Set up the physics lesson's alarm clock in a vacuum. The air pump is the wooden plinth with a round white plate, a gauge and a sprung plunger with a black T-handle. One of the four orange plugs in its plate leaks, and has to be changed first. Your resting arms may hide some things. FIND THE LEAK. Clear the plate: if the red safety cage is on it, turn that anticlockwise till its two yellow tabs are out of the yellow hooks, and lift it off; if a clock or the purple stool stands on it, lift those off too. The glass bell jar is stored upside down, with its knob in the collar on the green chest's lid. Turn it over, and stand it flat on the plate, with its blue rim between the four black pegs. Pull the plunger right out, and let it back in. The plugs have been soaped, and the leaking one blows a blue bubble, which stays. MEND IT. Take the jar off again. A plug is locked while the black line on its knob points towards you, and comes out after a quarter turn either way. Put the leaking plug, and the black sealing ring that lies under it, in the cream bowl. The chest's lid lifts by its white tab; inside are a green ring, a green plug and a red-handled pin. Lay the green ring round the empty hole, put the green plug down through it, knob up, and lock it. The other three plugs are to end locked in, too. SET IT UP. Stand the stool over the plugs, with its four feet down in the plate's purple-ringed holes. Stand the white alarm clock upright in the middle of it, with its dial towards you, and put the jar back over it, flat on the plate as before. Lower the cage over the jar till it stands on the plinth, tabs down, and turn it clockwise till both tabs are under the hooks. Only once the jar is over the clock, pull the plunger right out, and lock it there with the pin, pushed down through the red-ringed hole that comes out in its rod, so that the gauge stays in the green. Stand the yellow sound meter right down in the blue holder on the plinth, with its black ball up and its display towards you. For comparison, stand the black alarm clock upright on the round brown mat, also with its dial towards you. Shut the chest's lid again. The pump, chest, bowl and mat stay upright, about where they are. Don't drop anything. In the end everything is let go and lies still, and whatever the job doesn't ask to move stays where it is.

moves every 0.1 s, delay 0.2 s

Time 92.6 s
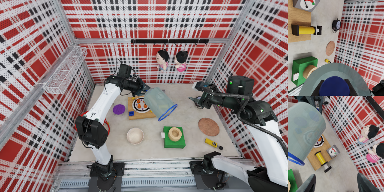C549 R564610355444548567543448573065 L512631380581552525551415512031

R500529512488488487500 L491498522525497513490
R500526512489487490500 L491498520523497513490
R500526514490487492500 L491498519522497513490
R500529520489487492500 L491497519522497513490
R499536522488487493507 L490496519523496513490
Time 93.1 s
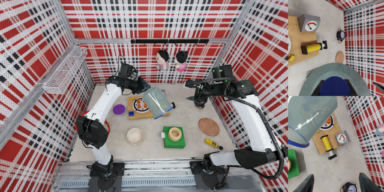C549 R565621365450569552527455585068 L511632385576555535561421493031

R499537521488487495507 L489496520523496513490
R500535521489487496500 L488494520523496514490
R498523513492489498500 L489490516521496511490
R498525512492490500500 L489488517521495511490
R498528511492490500500 L489488517522495511490
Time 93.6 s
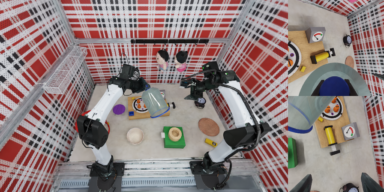C549 R567635376453581536515467593075 L510634389570557543569431480031

R500534517491490500500 L488487517524495513490
R498528513492491501500 L488485515521495510490
R498530512492491502500 L486482516522495511490
R499530510492491503500 L485479516524495511490
R499535514491490503500 L485479517525495513490
